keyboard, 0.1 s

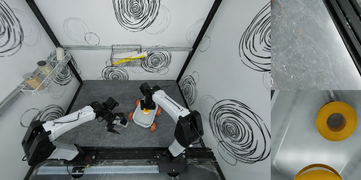R 93 651 356, -7 99 10, 100 6 6, 57. L -83 653 216, 60 76 -24, -39 1 -92, 89. Camera 802, 1 77 64, 100 -1 0

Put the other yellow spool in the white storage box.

R> a5 f14 s2 q1 x41
